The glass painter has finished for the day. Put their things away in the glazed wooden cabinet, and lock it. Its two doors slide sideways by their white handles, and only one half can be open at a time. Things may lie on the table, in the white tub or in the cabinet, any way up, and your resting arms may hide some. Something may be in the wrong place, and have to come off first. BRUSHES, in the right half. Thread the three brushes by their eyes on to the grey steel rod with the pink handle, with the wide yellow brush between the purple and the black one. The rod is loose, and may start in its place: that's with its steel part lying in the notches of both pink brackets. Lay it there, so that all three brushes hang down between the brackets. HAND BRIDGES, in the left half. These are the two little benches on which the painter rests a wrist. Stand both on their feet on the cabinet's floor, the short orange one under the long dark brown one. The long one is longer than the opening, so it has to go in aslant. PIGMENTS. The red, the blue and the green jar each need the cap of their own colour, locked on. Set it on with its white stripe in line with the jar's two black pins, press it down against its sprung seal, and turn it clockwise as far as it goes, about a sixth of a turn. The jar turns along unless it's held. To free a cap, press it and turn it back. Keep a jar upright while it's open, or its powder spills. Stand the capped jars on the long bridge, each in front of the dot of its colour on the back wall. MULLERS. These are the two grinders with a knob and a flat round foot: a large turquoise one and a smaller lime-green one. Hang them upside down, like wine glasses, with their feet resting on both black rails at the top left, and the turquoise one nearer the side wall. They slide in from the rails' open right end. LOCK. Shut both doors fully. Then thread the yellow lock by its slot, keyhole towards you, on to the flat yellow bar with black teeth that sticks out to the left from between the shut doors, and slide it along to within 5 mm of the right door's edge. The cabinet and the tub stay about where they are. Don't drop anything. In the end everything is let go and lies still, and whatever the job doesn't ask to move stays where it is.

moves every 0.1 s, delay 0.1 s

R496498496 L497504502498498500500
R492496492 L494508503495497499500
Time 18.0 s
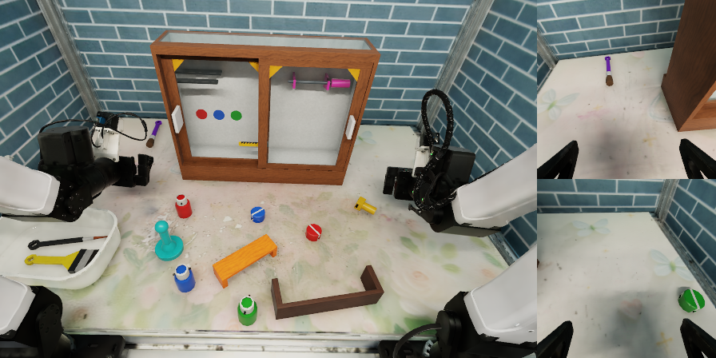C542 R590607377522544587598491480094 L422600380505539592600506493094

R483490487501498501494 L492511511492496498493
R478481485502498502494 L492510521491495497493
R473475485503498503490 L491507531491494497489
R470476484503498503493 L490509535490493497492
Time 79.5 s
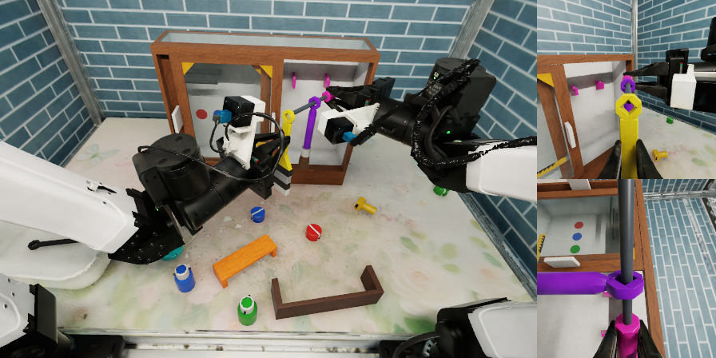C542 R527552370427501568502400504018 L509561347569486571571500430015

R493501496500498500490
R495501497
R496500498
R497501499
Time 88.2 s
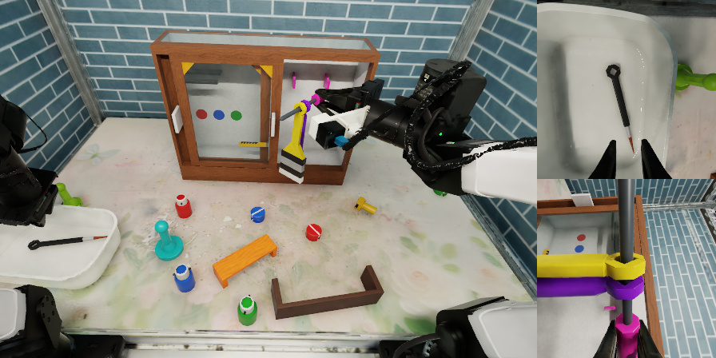C542 R522553367424501564502400504018 L394605337478595520503480598025

L495508495496494499500
L497507494496495499500
L498507494495496499500
L497509494494496499500
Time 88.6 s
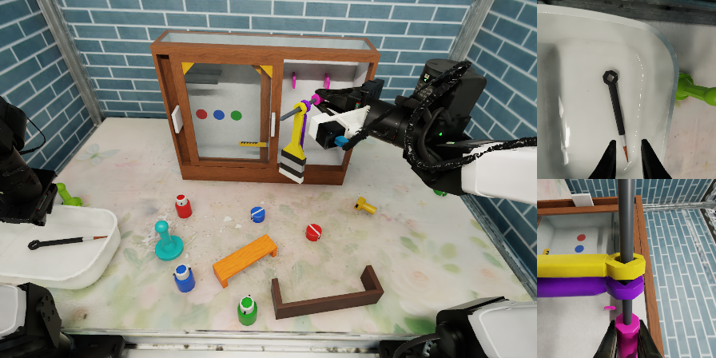C542 R522553367424501564502400504018 L392607338478596519498480598025

L498508494494496499500
L500507490494497499500
L502505487494498499500
L502504486494498499500
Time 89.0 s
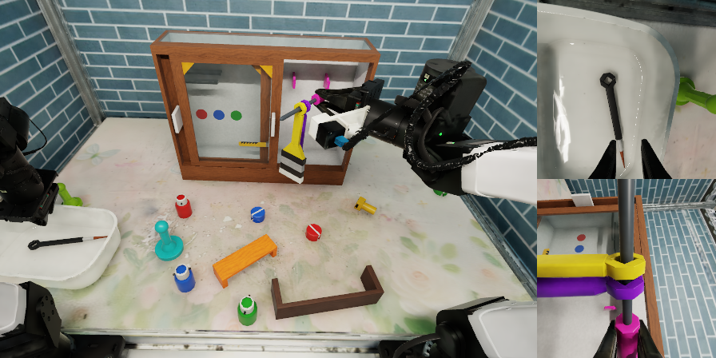C542 R522553367424501564502400504018 L391609340478596517496481598025

L502504486494499499500
L503504486494499499500
L503504486494499499500
L503504487494499499500
L503504487495499500500
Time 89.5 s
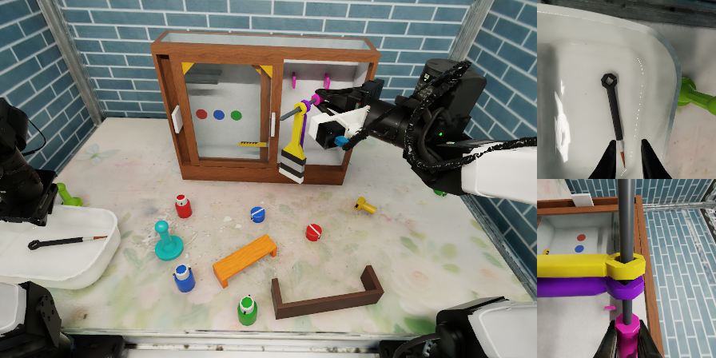C542 R522553367424501564502400504018 L391609339478596516495482598025

L502503489496499500500
L501503492497499500500
L501502494
L500502496
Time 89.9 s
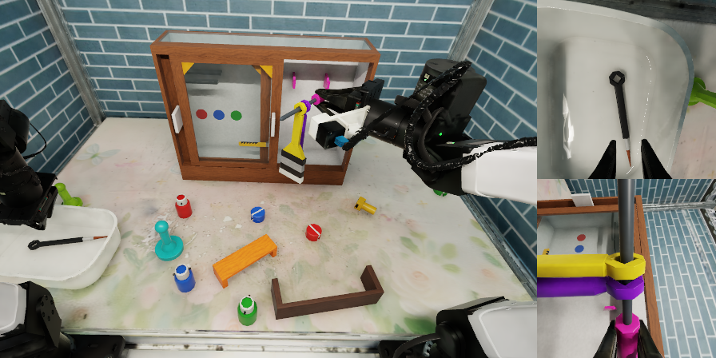C542 R522553367424501564502400504018 L391609337479597513494485599025

L500502497
L500501498
hold
hold
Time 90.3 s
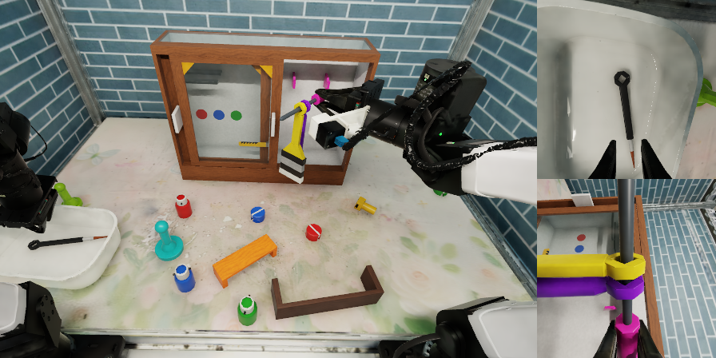C542 R522553367424501564502400504018 L391610336479597512494487599025

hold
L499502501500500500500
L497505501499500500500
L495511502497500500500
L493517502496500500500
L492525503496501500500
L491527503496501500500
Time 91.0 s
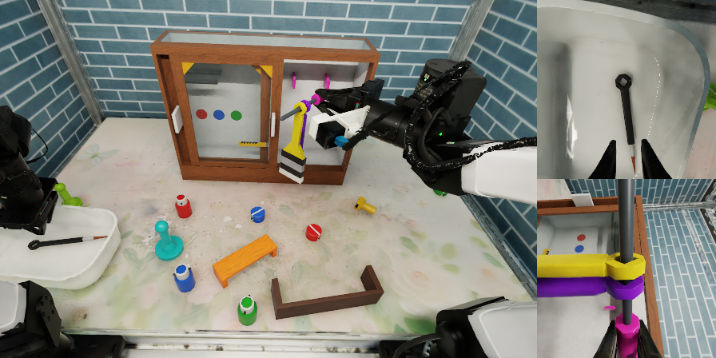C542 R522553367424501564502400504018 L390613336479597509493489599025

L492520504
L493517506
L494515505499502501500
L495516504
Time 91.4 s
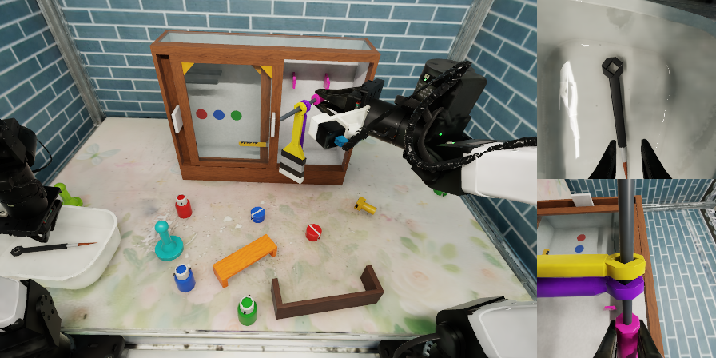C542 R522553367424501564502400504018 L389618336479598507492491599025

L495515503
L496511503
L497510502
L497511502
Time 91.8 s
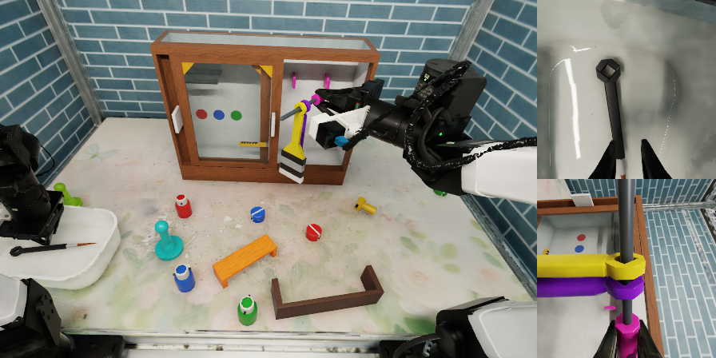C542 R522553367424501564502400504018 L388622337479598506493492599025

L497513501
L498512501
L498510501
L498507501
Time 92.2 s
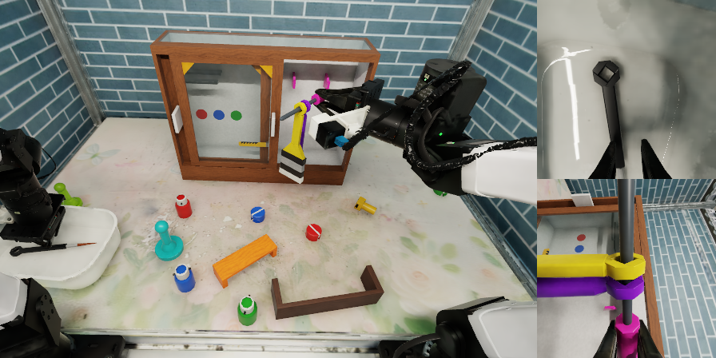C542 R522553367424501564502400504018 L388624337479597506493492599025

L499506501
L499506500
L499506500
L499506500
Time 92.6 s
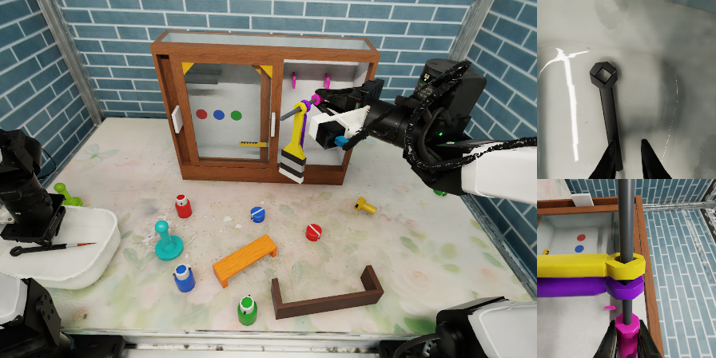C542 R522553367424501564502400504018 L387624337478597507493491599025

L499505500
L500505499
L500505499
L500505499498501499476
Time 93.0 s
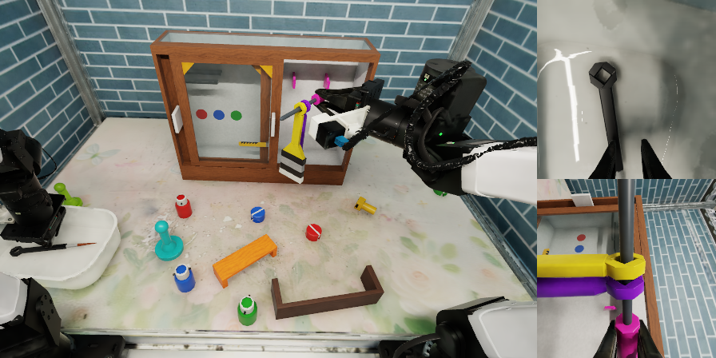C542 R522553367424501564502400504018 L387624337478597507493491599025

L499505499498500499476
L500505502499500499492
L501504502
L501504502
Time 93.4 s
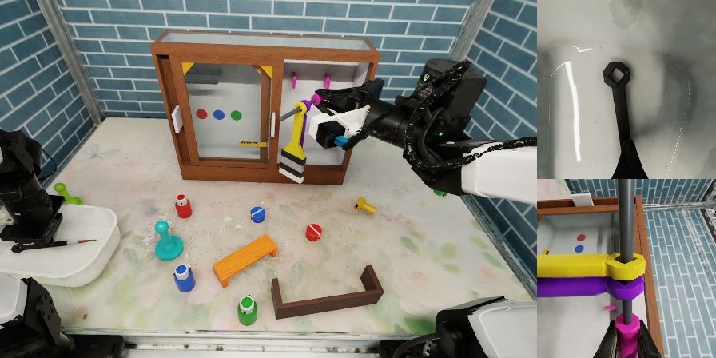C542 R522553367424501564502400504018 L387625336478597505494493600000

L501504502
L501504502
L501504502
L501504502
L501504502
L501504502
L501504502
L501504502
L501504502
L501504502
L501504502
L501504502
L501504502
L501504502
L501502502500500499514
L501500502500500499506
L499496501500500499506
L499492499
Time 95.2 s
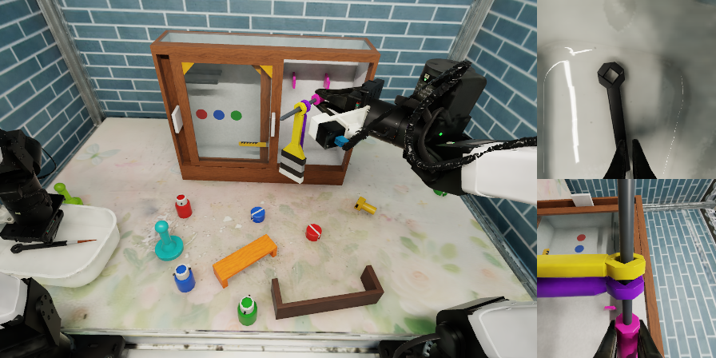C542 R522553367424501564502400504018 L387624337477597507494492599007

L494488499499498498514
L490484498500496499511
L489484500501496499514
L491487500501497499509
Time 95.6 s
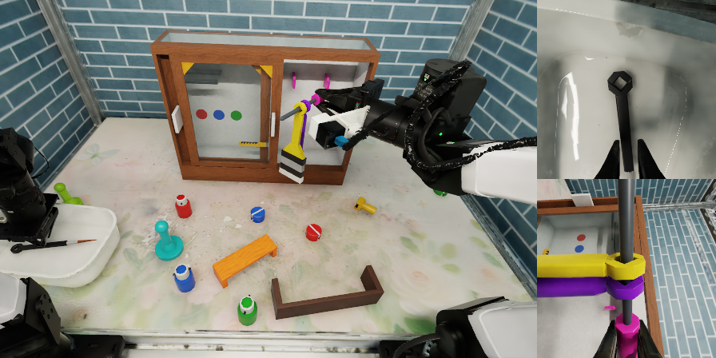C542 R522553367424501564502400504018 L384623336478597504490494599020

L493488500501498499505
L494489502502498499500
L494490503502498500500
L494490503
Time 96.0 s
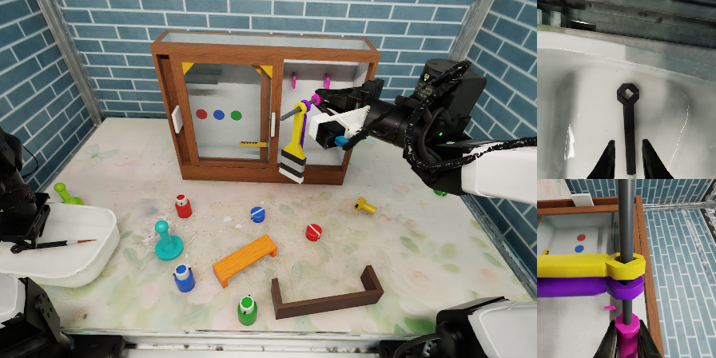C542 R522553367424501564502400504018 L382621334478598502486495599027

L495491504
L496491505
L498492505
L499492506
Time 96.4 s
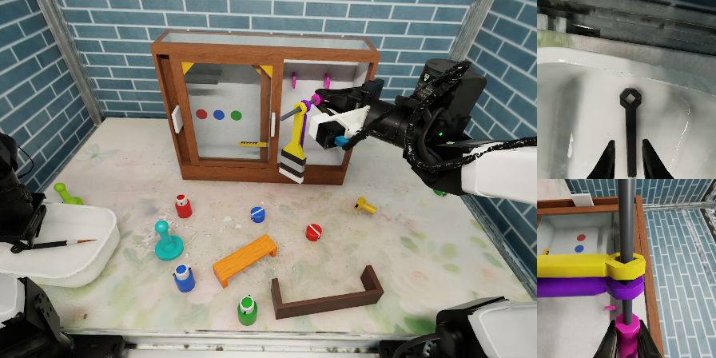C542 R522553367424501564502400504018 L381621334478598502485495599027

L499492506
L499492505
L499493505
L500495503
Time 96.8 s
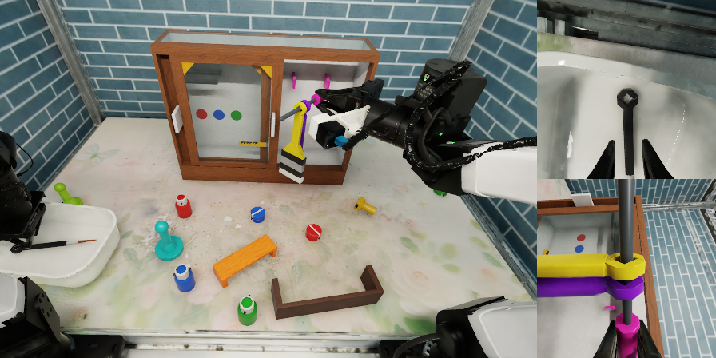C542 R522553367424501564502400504018 L380620334478597503485494599027

L501497502
L501498501
hold
hold
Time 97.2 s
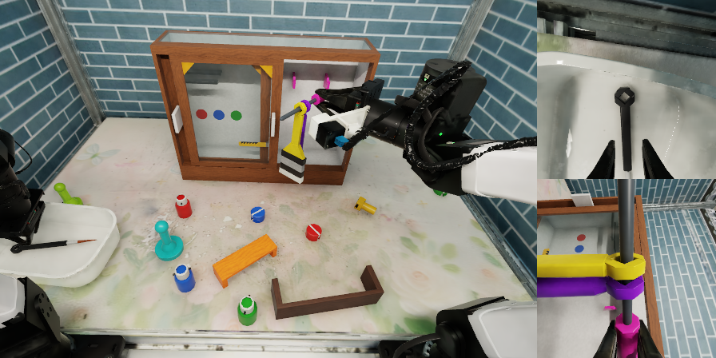C542 R522553367424501564502400504018 L380619335478597504486493599027

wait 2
L499502501
L498504502501499500500
L498506501501499500506
L498509500501499500506
L499512499
L500515497
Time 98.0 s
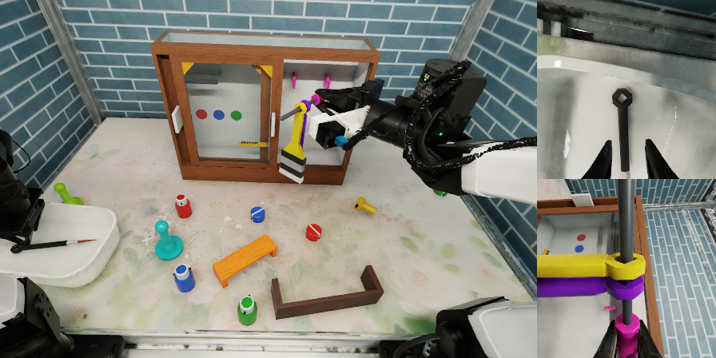C542 R522553367424501564502400504018 L380619336478597505485491598032

L502517496
L502517495
L502518495
L502518495497500499500
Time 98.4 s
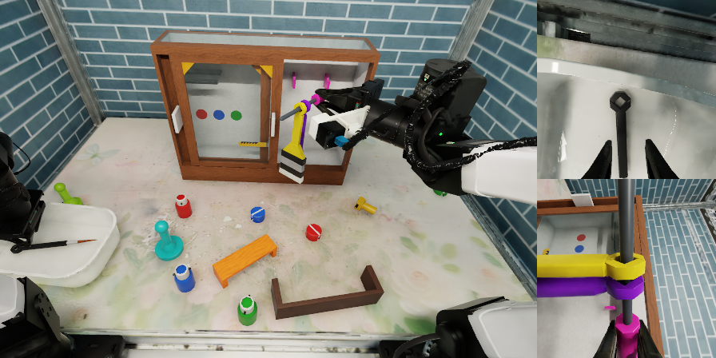C542 R522553367424501564502400504018 L379621336477597507485490598032

L502518495497500499500
L502518496497500499500
L503516495
L503515495
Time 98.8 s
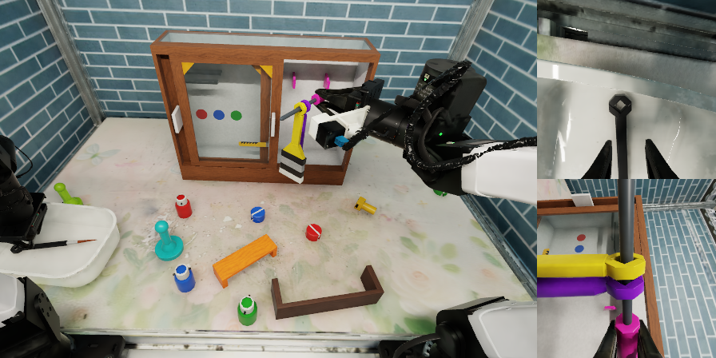C542 R522553367424501564502400504018 L379623336477597507485490598032

L503513494497500499500
L504511493496500498500
L504511493496500498500
L504511493496500498500
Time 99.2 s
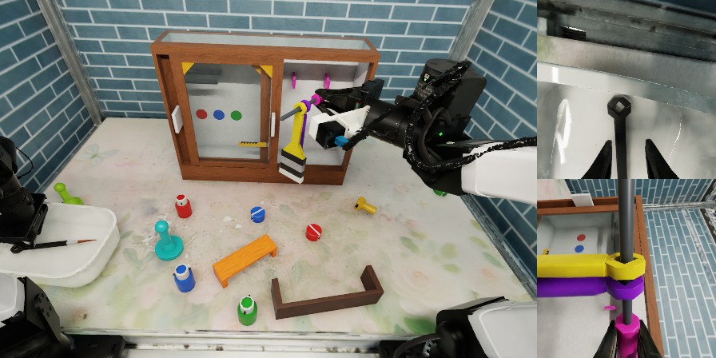C542 R522553367424501564502400504018 L379623336477597507485489598032

L504511493496500498500
L504510493496500498500
L504509493497500498500
L503506495
L501503498499500500468
